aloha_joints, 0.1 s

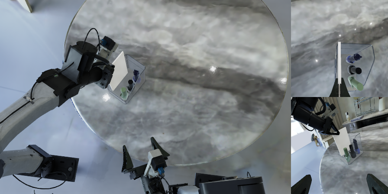R joints 103 99 20 73 78 25, 97 -5 149, 90 43 -3, 40 -86 -31, 91. L joints -27 81 53 -20 7 -2, 336 118 155, 55 -40 -73, -49 -86 11, 4. Camera 9 -34 957, 29 3 -96, 12 -99 0
[-0.467, 1.412, 0.933, -0.350, 0.116, -0.038, 0.04, 1.804, 1.734, 0.342, 1.270, 1.358, 0.433, 0.99]

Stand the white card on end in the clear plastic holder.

[-0.469, 1.449, 0.904, -0.306, 0.113, -0.039, 0.00, 1.804, 1.734, 0.342, 1.270, 1.358, 0.433, 1.00]
